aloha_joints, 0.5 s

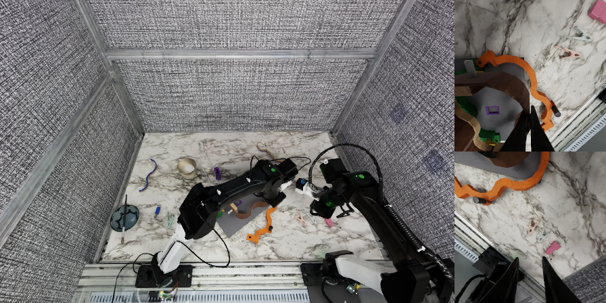R joints 8 67 60 -76 -6 -41, 190 -258 156, 11 12 -99, 76 -65 1, 33. L joints -58 125 115 -66 1 -5, 248 -106 120, 11 -20 -97, -81 -58 3, 4. Camera -127 75 880, 64 -1 -77, -1 -100 0
[-1.020, 2.182, 2.009, -1.157, 0.012, -0.087, 0.05, 0.141, 1.164, 1.051, -1.328, -0.100, -0.716, 0.36]

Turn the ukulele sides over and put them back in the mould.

[-1.024, 2.195, 1.974, -1.178, -0.005, -0.087, 0.00, 0.141, 1.164, 1.051, -1.328, -0.100, -0.716, 0.37]
